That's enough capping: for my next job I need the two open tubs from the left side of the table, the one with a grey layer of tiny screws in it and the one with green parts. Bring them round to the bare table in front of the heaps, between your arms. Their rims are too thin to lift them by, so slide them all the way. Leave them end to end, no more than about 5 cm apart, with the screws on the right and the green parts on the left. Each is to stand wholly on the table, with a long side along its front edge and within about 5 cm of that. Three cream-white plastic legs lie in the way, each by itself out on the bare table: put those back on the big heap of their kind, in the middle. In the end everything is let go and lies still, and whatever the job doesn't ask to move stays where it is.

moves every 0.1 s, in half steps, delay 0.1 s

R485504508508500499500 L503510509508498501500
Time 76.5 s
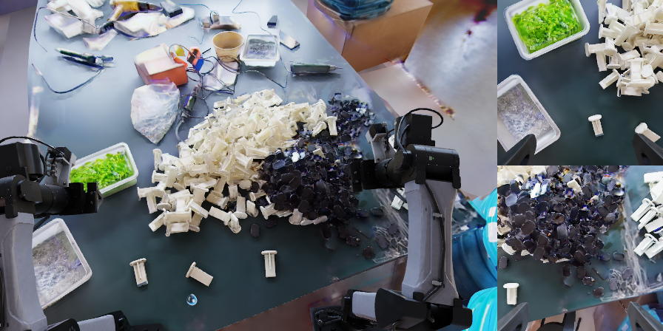C555 R573660350495589546599500510092 L399660335497589545600499509092

R471510513516502499500 L505520517515496505500
R441534492516502501491 L519556497512490502488
R422542470516506501491 L533572475510484502488
R409556448514510502488 L541592452504478501484
R408564442512516502492 L540602444500474498490
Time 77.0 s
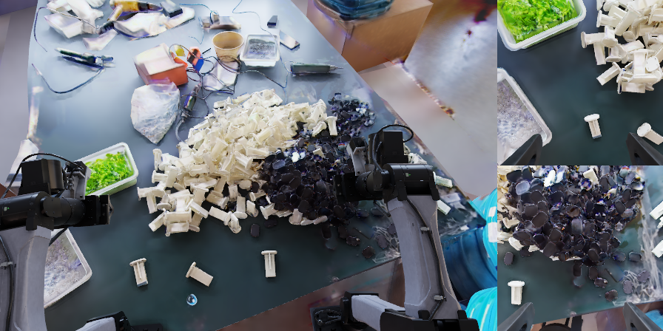C555 R561670345492589546599501515083 L404674331497591542600499509078

R410572442510520502489 L537608437498470498491
R412574446510524504492 L534610433498470500500
R415574451511528504493 L535606437502468498493
R417572451513530506500 L534600443506466499495
R415570451516532511500 L527594460509464497494
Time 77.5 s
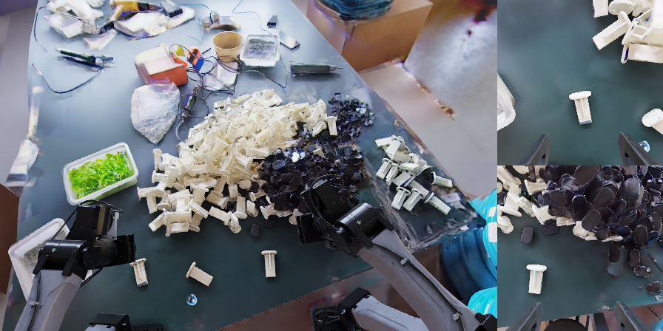C555 R538689328492590543598499519068 L415700315495594533598499517064

R411570452516532513500 L521588473509464497500
R405574451516532515494 L501572482502466500500
R399578450513532516494 L489560484497472504500
R416578459514530515495 L485530495500478502500
R432576470512530512500 L488512500504484503500
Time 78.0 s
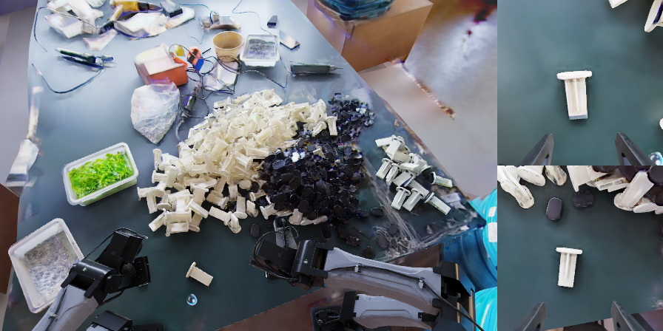C555 R518707313493589545599500515062 L419717307491595529596500529060

R473564491510526502500 L489500504506490503500
R505554507509520493500 L489498504506492503500
R518528515509514493500 L489500502503492505500
R516512513509508495500 L490502500501494504500
R510500512509506497500 L490502498501494504500
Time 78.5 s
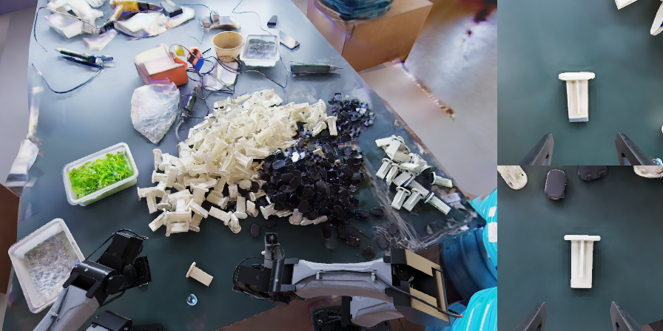C555 R513719309497589546600500506061 L418718307490595530595500532060

R512498512509504495500 L494500499
R516498513509504493500
R516498511509504493500
R515500509507504493500
R511500506505502495500
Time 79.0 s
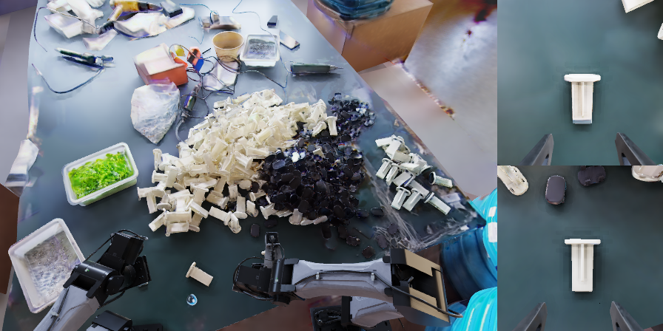C555 R513719310497588548600500505061 L417718307488595530594501535060

R508500503
R506502501
R504502499
R504502499
R505502497
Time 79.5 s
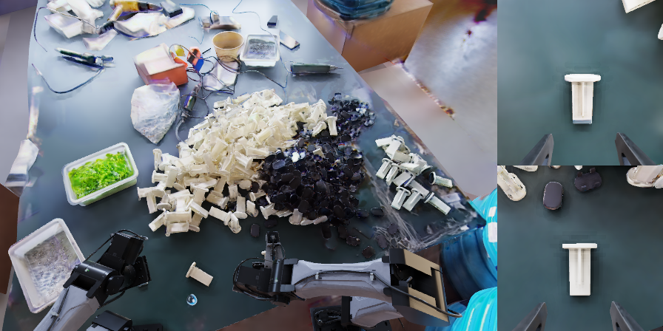C555 R513719311499587550600499504061 L417718307488595530594501535060

R504500499
R504500499
R504500499
R503500496
R503500496
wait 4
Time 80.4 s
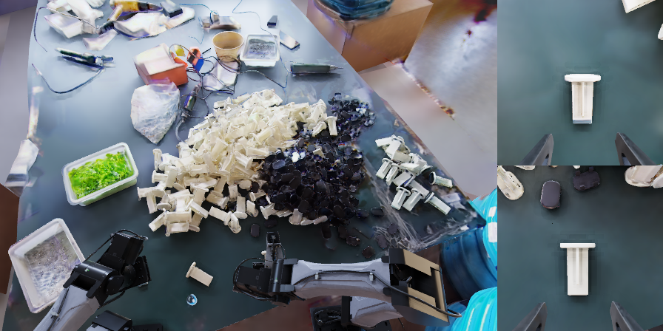C555 R514719311500587550600498504061 L417718307488595530594501535060

hold
R475512514502500513500 L503510529511502496500
R453524528504500525500 L508520558522502492500
R457544535505500521500 L505542556519504493500
R465554539504498515500 L502556545513506496500
R477552530501496508500 L502560525502508498500
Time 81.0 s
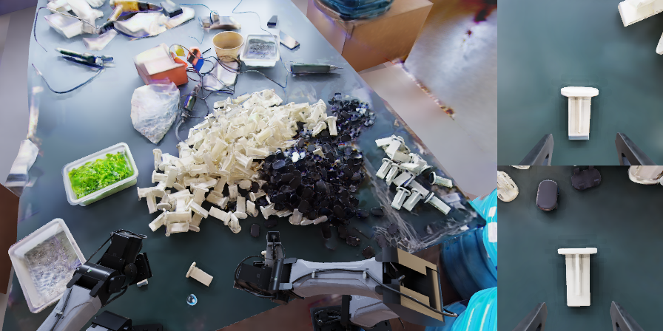C555 R514724313499586550600500502061 L416722311488593535593498537060

R483548526499496504500 L502558514498508498500
R482536521499496506500 L504544515499506496500
R481528519499494508500 L506536513501506496500
R479520515499494508500 L508526514501506494500
R480518513499496508500 L507522509501506494500
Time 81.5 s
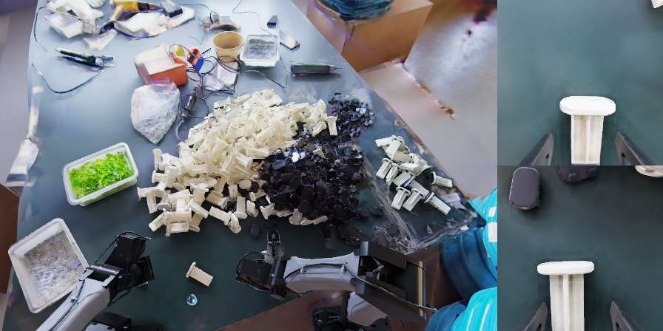C555 R516732317503586550600496502061 L415732312486594531593502536060

R480516509497496508500 L505520505499506496500
R485516506497496506500 L506520501499506496500
R485512504497496508500 L508516499497506495500
R486510502497496508500 L508512499499506496500
R486510502497498508460 L508508501499506496460
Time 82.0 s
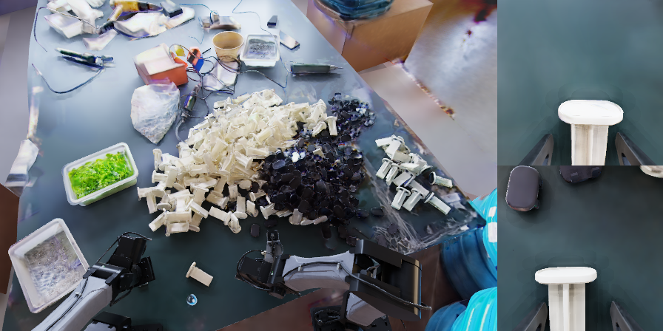C555 R515734318503586551600495503061 L414735312486595529593503536060

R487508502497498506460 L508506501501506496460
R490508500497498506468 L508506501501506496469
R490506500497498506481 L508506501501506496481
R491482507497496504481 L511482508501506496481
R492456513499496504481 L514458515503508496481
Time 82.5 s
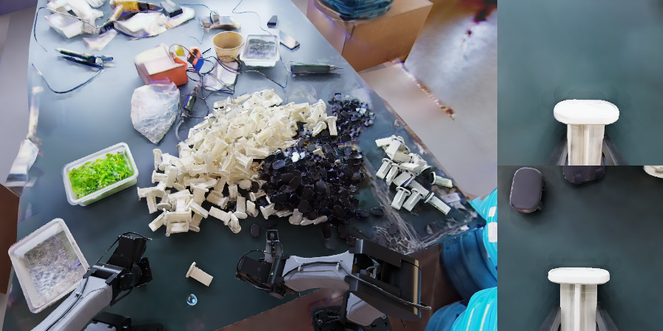C555 R515734319502586551600496503030 L414735312486594530594503535029

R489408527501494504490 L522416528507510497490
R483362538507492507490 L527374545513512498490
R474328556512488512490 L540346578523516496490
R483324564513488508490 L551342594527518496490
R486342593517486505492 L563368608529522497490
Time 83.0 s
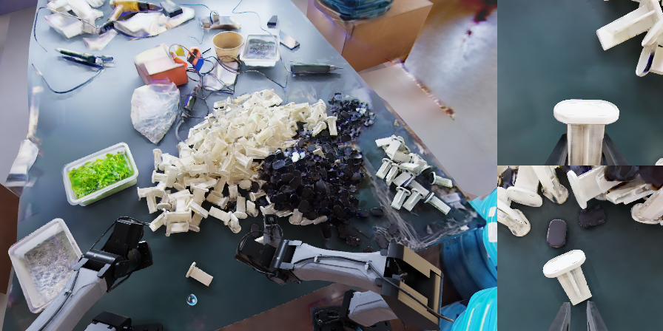C555 R511715326495584554600503505014 L419717323491591540596496529029

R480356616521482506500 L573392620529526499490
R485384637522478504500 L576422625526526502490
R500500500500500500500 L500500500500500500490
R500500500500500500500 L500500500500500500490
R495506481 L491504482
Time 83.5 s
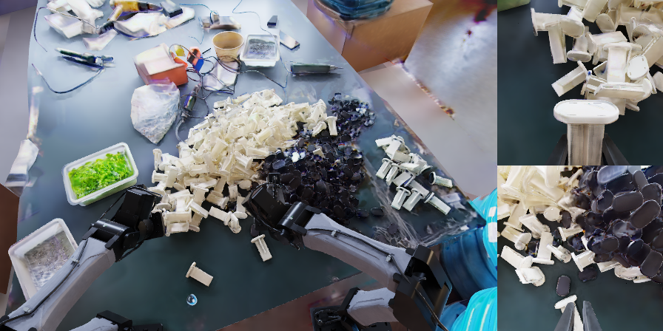C555 R512699343494580560600502507010 L429705337497587549598494517029

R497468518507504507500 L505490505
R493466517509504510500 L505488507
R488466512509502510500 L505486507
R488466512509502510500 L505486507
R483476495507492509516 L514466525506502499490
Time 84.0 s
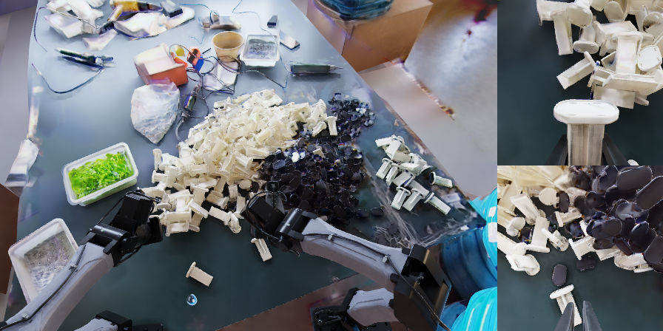C555 R513701341495581558600501507010 L428707336496588547598495517029

R480488476506482511516 L523448542509504497490
R476512441502468511531 L542420584521508495490
R473536410498456510523 L562406614529514495490
R464548411496450510524 L576414628531520497490
R461550429496452511513 L584424638535526498490
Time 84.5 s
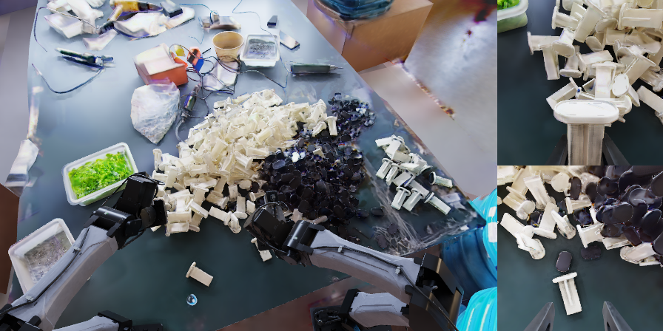C555 R513704333487581557598502520050 L434697348499584554599492514029

R473552459491458503507 L586438640533528499490
R486558473489462496500 L588444641533530499490
R486538485490472496500 L592438650537530498490
R489526492494482499500 L597428655543530497490
R485512495497488504500 L599426655545532496490
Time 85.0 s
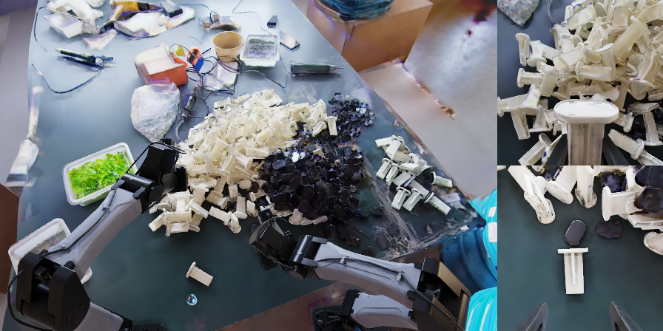C555 R512713325480585548592500540059 L448690374507576564600493498029

R487508496499492506500 L598430649545532496490
R489508496499494506500 L597436644545532496490
R490508496499496506500 L597438642545532496490
R492506499 L596446638543532497490
R494502501 L597454634541532499490
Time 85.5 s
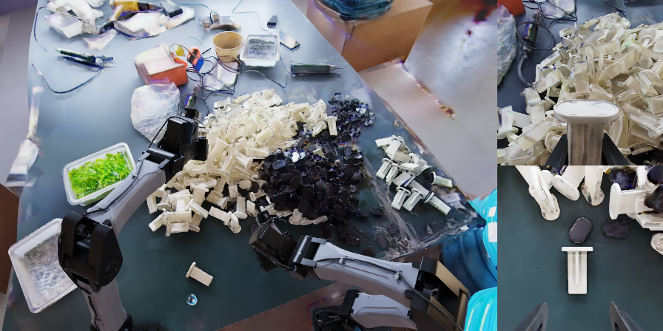C555 R511715324477586546590501543059 L463684402519562576598495480029

R496500501 L586478616535530500490
L574500600526526500490
L560526577514520502490
L549538567504512503490
L538544551498508502490
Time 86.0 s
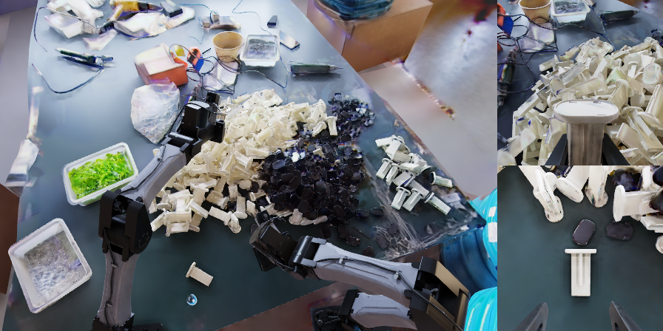C555 R511715325476585546590502544059 L476687423529553580594500466029

L527552533491506503490
L518542513491506503490
L514528502493504503490
L510512500
L510502502
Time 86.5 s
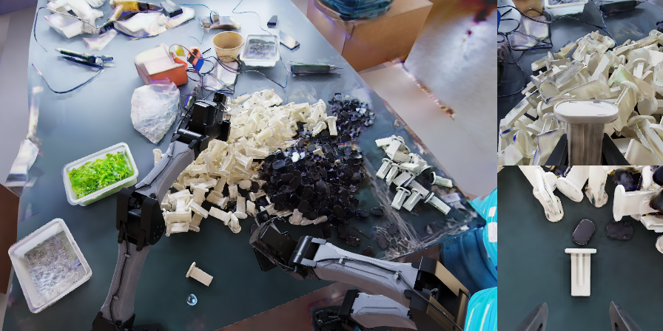C555 R511715325476585546590502544059 L478694428529556577594500465029

L511500504
L511504504
L511502504
L510506500
L509504497
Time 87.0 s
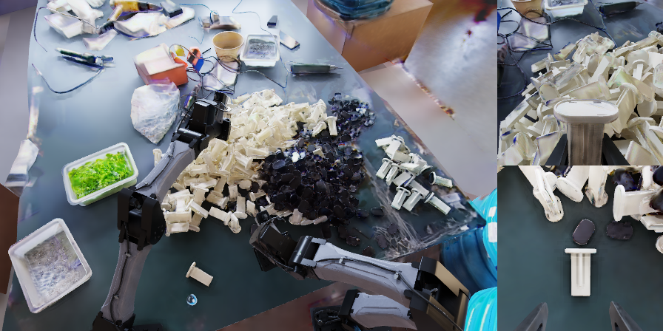C555 R511715325476585546590502544059 L479693429529556578593500464029

L506502499
hold
hold
hold
hold
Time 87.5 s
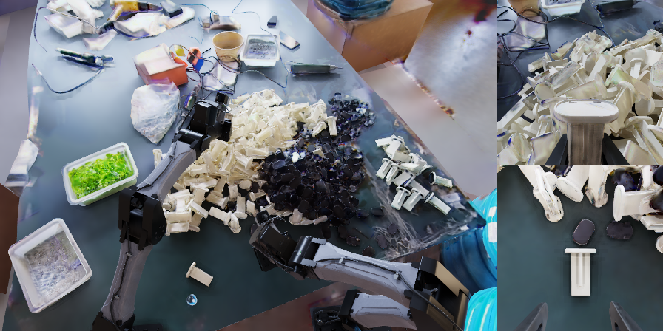C555 R511715325476585546590502544059 L480694428530556577593500463029

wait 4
L498508500
L498514500
L498518500
L498524500
L498528500
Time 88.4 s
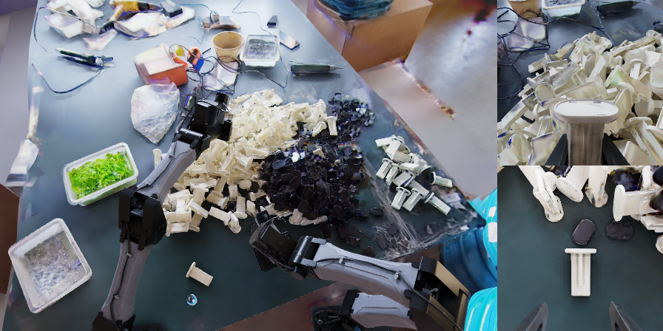C555 R511715325476585546590502544059 L480694428530556577593500463029

L498526500
L500520502
L499514504
L501508504507500497490
L499508504507500497490
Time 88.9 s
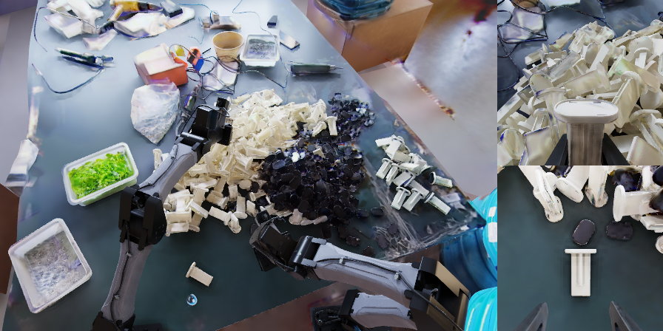C555 R511715325475585546590502544059 L480700428530558576593500463029

L499510504507500497490
L500508502507500497490
L500508502507500497490
L500500500500500500490
L500500500500500500490
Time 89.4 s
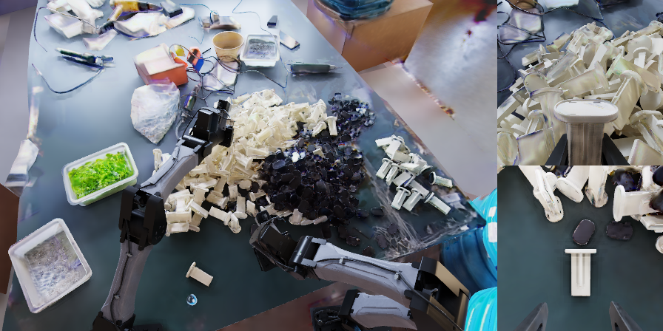C555 R511715325475585546590502544059 L481702428531557576593500463029

L498496500
hold
hold
hold
R500512498498502498500 L498500500500500500525
R499524496499502496500 L498498500500500500525
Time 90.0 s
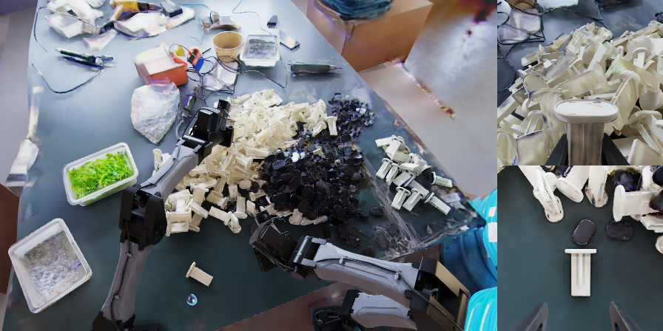C555 R511715325475585546590502544059 L481702428531556576593500462031

R490528500500502498500 L500492502502500498519
R477526506504504503500 L501486506504500499500
R468528519507504507500 L498468500509500497500
R463530528509502510500 L495448493511500496500
R466540531507502507500 L492418485515500494500
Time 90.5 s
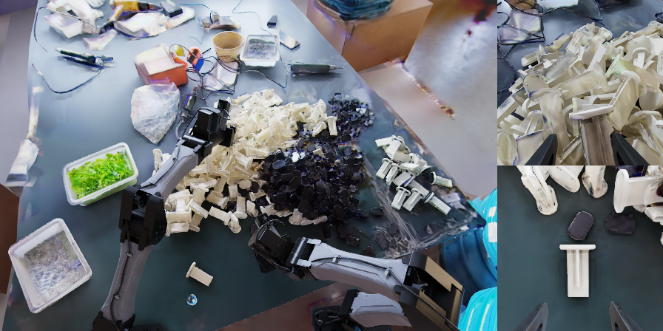C555 R511720324478587545591501542059 L481702428531556576593500462052

R470546533505500505500 L490386478520500491500
R479546531504500503500 L472356453522500492500
R483546528504498501500 L455340429520500491500
R482536521504498503500 L418358411511504498500
R483530519502496502500 L392384409503508505500
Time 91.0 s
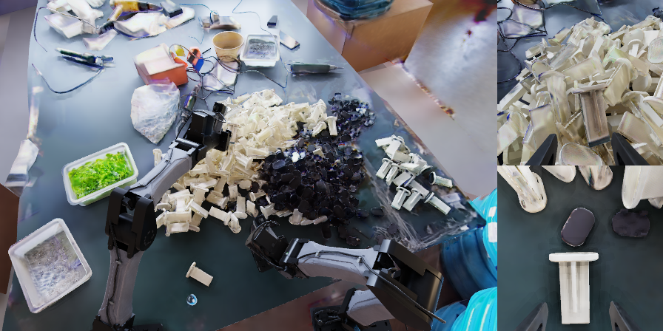C555 R510729327481587545591499541059 L478698421531559575593500462052

R483522517 L363430414494510511500
R483520515 L342476412485510518500
R484520509500496502500 L343510406476514520500
R485520506 L353524398472518522500
R485514506 L362522393472522520495
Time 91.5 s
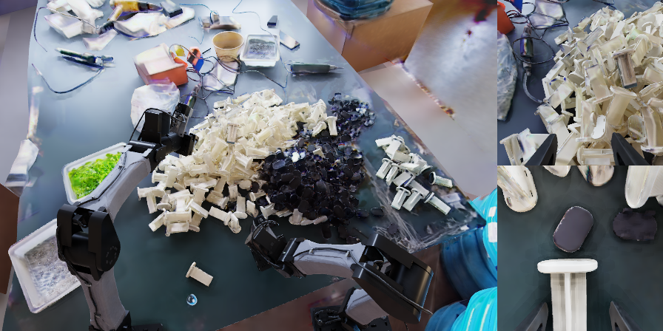C555 R510734329483588545591497541059 L448688405528565570591504459052

R485508506 L365516388474522520495
R485508504500496502460 L365512386474524520495
R485508504500496502460 L366514384472524520500
R487506504500498502469 L368518382470524519500
R487506504500498502480 L371522379468524519500
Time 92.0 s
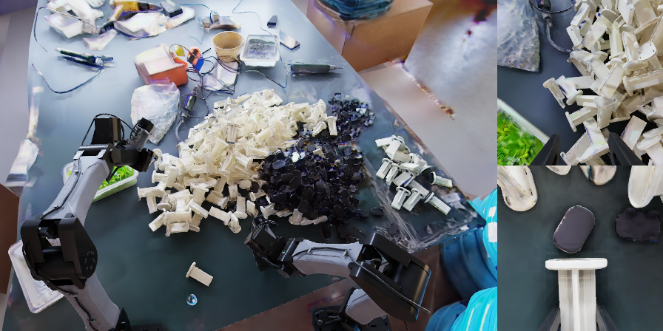C555 R510734329482588545591497541030 L417693391523579557587509452047

R487480504502498502480 L375518377471524517500
R487456504501498504480 L376512382471526517500
R487410504505498505490 L375508385473526518500
R487364504507500505490 L376508392473526518500
R489334518511500508490 L376524394469524517500
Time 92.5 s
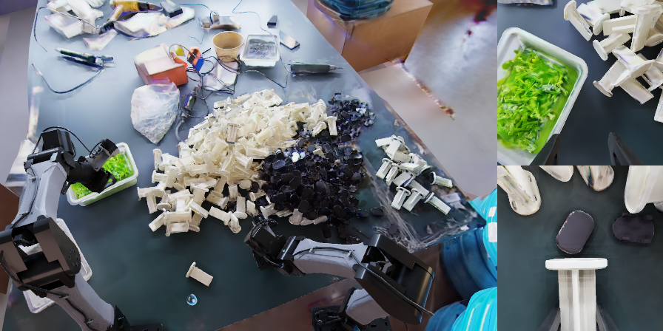C555 R509729330481587545591498542030 L386697373515590542581513443047

R502334527510500504490 L374540391463524516500
R506360560514502502490 L371546387459522517500
R506378594518502503490 L370542384459522517500
R507410623518502503490 L370536384458522519500
R503436636516498501490 L372536383459522517500
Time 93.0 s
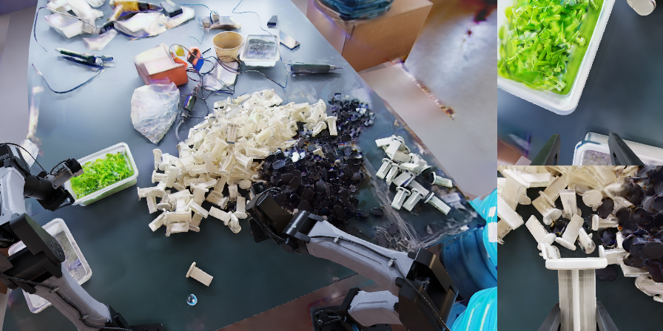C555 R506701341475580555592502539030 L358702360507595529575514436047

R498458642513494498490 L380536392458520519495
R487456648516490503490 L389538402458520519495
R475436660522488512490 L429538417463516512500
R469424669530490517490 L462538427467514503500
R469424669533490518490 L494528442474508496500
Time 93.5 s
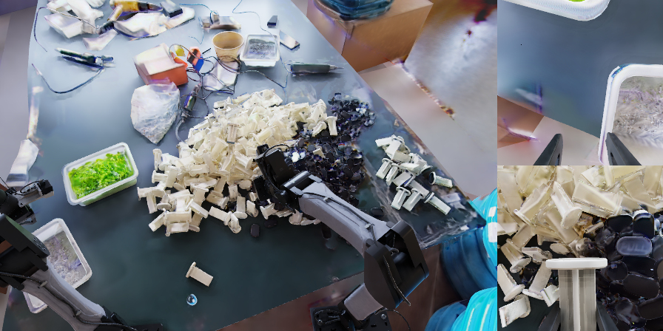C555 R511695373480577561594497535030 L329709346493599513566514427042

R470430665534490516490 L508518455479506494500
R472434662532490516490 L514508464483502493500
R474436664532492516490 L516506466485500491500
R476434664534492516490 L516506466485500491500
R476436664536492516490 L518506467485498491500
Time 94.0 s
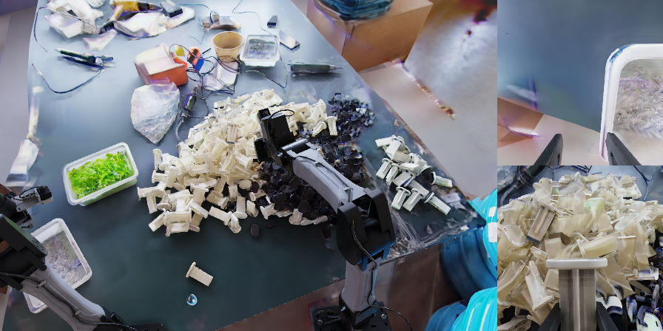C555 R510689405477567571594497534030 L328711343492599509564512424042

R475458646530492513490 L515506470487498492500
R473482625524492512490 L512504476491498494500
R469512596511492508490 L509504483493498495500
R468530578501492504490 L506504491
R470536556496492501490 L505502497
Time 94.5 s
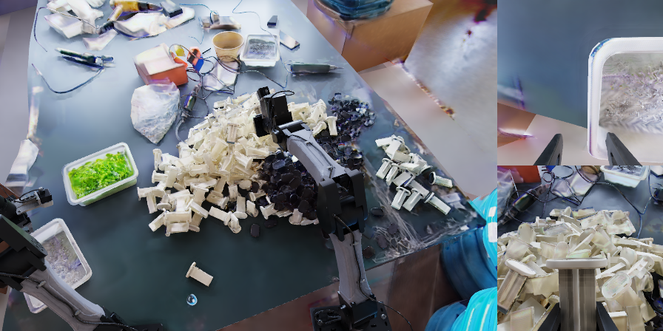C555 R508690430474558577594497534030 L329711339495600503564506424042

R476544534490494498490
R485532516492494499490
R489514506494496501490 L497498504
R490500500 L497498504
R489490502 L497498504
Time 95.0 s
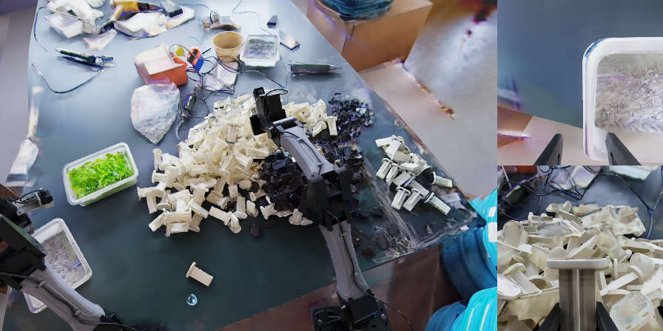C555 R506698436474562574594497535030 L330712339496600502564504424042

R489490504501496504490
R489494502501496504490
R491494503
R493500503
R495500503
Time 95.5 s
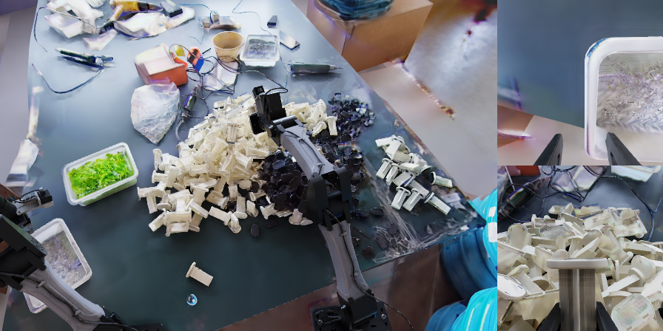C555 R505696436473561574593498536030 L329712339495600502564505424042

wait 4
R500504500
R500510500
R500514500
R500520500
R500524500
R500522502
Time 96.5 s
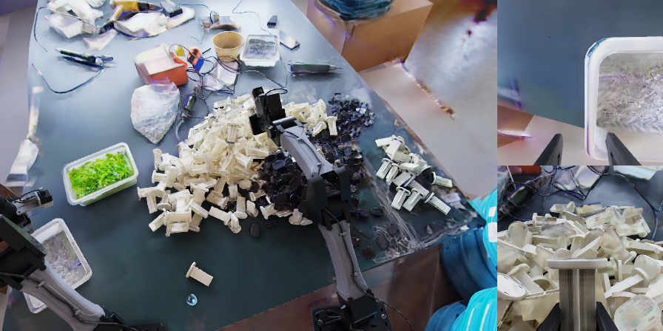C555 R505698436472562573593499537030 L329712339495600502564505424042

R499518504
R499514504
R499514504
R499516504
R499512504
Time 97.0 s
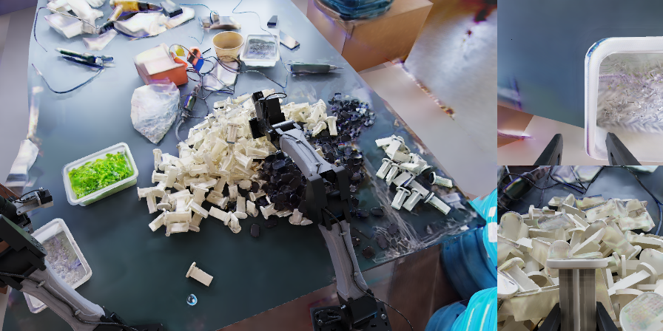C555 R505702436472563573593499537030 L329712339495600502564505424042

R500514502
R500522500
R502526498
R503530494
R503536492
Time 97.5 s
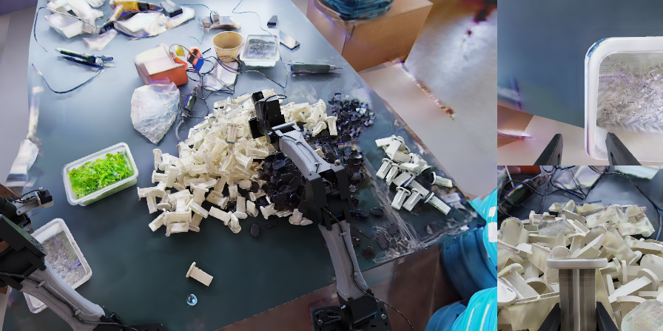C555 R504702438471559575593499537030 L329712339495600502564505424042

R506544491494500497490
R500500500500500500490
R500500500
hold
hold
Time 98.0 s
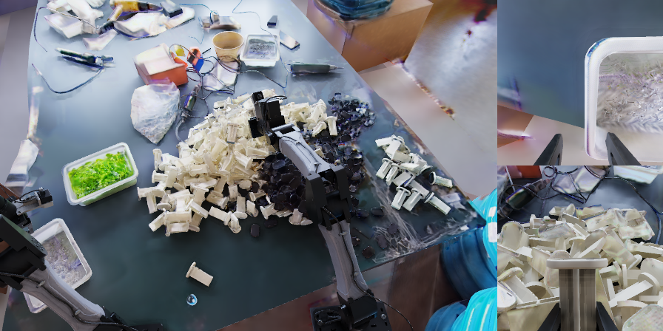C555 R504702439471557577593499537030 L329712339495600502564505424042

R500504498
R500504498
hold
hold
hold
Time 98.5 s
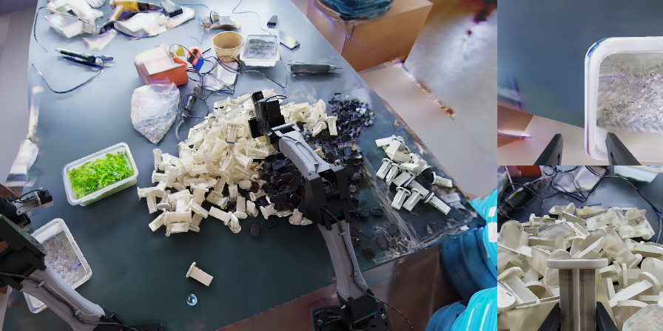C555 R504702438471558576593499537030 L329712339495600502564505424042

hold
R500500500502500500525
R500498500502500500525
R500494502504500501519
R516492511506506499500
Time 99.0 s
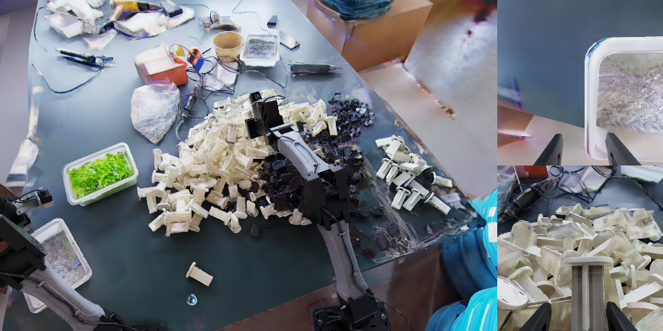C555 R501702437468558575592501539053 L329712339495600502564505424042

R517472505508506499500
R520452499512506502500
R524424490516506503500
R527396482521506506500
R533382451518506503500
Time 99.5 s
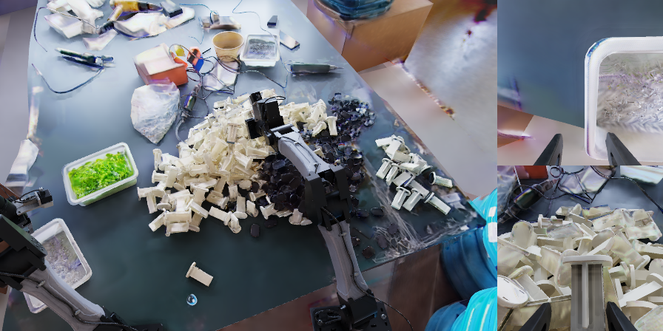C555 R502702437468558575592501539053 L329712339495600502564505424042

R531372424516504503500
R513380389512496500500
R494396367511490498500
R472436353507482493500
R446472343504476490500
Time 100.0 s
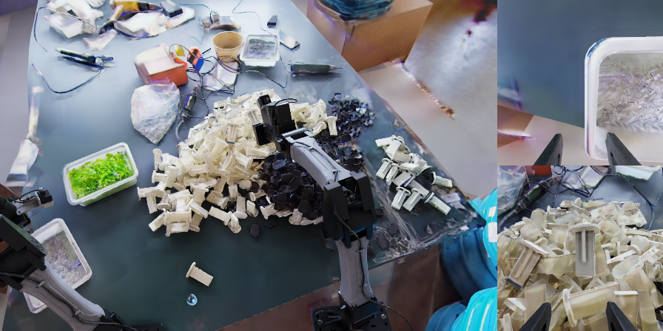C555 R508691418468560573592500540053 L329712339495600502564505424042

R436496341502474490500
R441504344500476490500
R449498349502478490500
R452492352504478490500
R453496348502478490505
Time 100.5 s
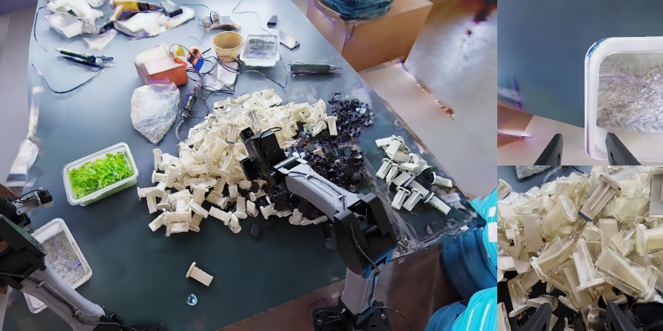C555 R497697389461568562584499555053 L329712339495600502564505424042

R457504347500478490505
R462514343496480489500
R466524340492482486500
R471528339490484486500
R473530339488484486500
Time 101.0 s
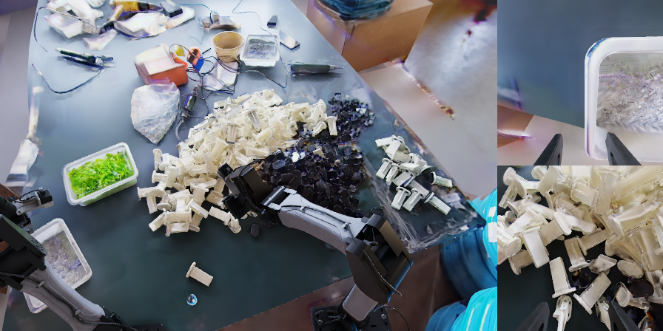C555 R484702356454574549570496571057 L329712339495600502564505424042

R479532340488486486500
R480534342488486486500
R482536343489486484500
R482536345489486484500
R476540364490488486500
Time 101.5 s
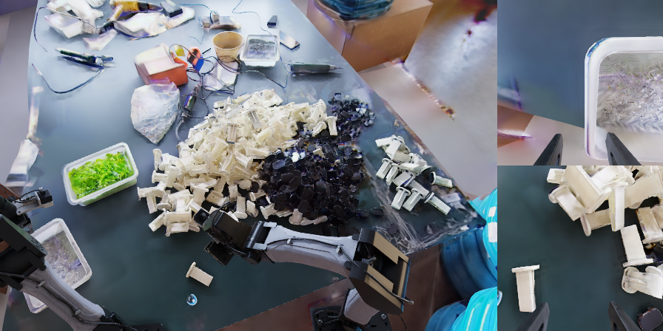C555 R473709324453581534556498583057 L329712339495600502564505424042

R473550384490488488500
R484560428492494485500
R494558462494498485500
R498528487499500492500
R497504493
